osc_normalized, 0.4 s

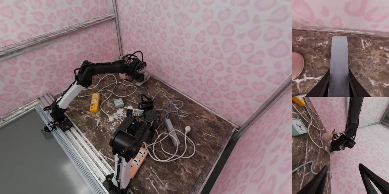R 387 -67 172, 44 89 6, 17 -15 97, 75. L 607 156 69, 62 7 -78, 10 -99 -1, 34. Camera 1 -466 826, 48 46 -75, 69 -73 0

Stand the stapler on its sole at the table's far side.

[0.000, 0.000, 0.000, 0.000, 0.000, 0.000, -0.62, 0.015, 0.013, -0.102, 0.002, -0.007, -0.003, 1.00]
